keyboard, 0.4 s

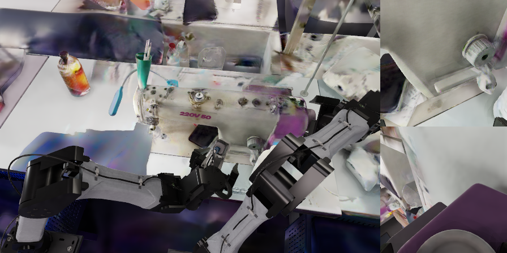R 360 646 487, -16 68 71, -18 69 -70, 92. L 92 689 371, 51 36 78, 84 1 -55, 91. Camera 809, 0 82 58, 100 0 0

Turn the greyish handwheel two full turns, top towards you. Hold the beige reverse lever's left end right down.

R> a1 f7 s4 k13 j2
